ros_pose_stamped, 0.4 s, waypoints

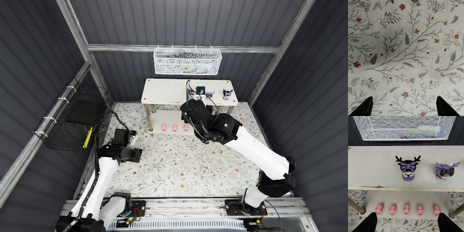R 325 -30 411, 92 0 -38, 0 -100 -2, 75. L 232 277 143, 41 -9 -91, -21 -98 0, 77. Camera -118 70 885, 64 -1 -77, -1 -100 1
right_pose: {position: {x: 0.3245, y: -0.0302, z: 0.4110}, orientation: {x: -0.831, y: 0.008, z: -0.556, w: 0.007}}
right_gripper: {position: 0.0747}
left_pose: {position: {x: 0.2317, y: 0.2774, z: 0.1426}, orientation: {x: 0.972, y: -0.101, z: 0.211, w: 0.022}}
left_gripper: {position: 0.0775}

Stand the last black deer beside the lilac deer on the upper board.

right_pose: {position: {x: 0.3226, y: -0.0317, z: 0.4036}, orientation: {x: -0.834, y: 0.004, z: -0.551, w: -0.003}}
right_gripper: {position: 0.0753}
left_pose: {position: {x: 0.2317, y: 0.2774, z: 0.1425}, orientation: {x: 0.972, y: -0.101, z: 0.211, w: 0.022}}
left_gripper: {position: 0.0777}
